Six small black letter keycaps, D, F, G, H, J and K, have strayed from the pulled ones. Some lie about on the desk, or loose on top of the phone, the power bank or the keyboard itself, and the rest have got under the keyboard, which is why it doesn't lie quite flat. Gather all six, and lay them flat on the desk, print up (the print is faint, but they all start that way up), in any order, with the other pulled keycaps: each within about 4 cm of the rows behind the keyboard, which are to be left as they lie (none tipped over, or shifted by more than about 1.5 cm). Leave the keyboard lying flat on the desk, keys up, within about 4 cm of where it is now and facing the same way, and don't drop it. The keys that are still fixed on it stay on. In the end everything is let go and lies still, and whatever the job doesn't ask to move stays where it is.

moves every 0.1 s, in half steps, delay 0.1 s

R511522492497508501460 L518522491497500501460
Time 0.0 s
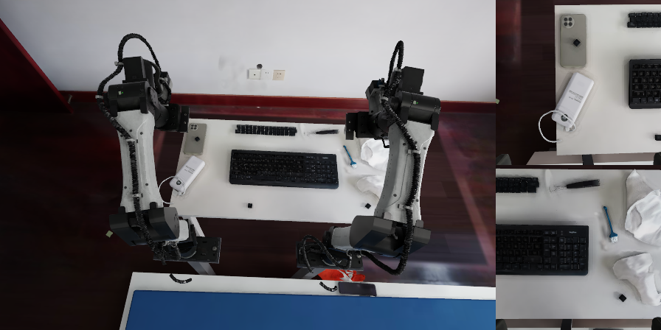C560 R576655370506589546600496495094 L441650376503586550600501493094

R519544485496516503460 L536544483496500500460
R523546483496518503460 L540546480496500500460
R530540482502522501475 L541534479504496502474
R536536483504524500484 L539528482508494502484
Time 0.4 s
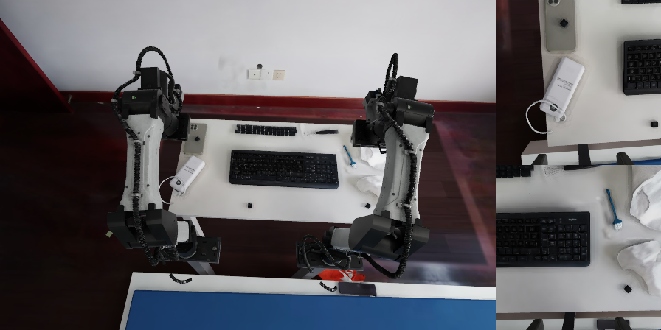C560 R576664367505592539600498492040 L447659373504590542599500490039

R540546480503526499500 L547540480508494502500
R542550481503526499500 L546544481507492499500
R543550482504526497500 L545546483507492499500
R543550482504526497500 L546544486507490499500
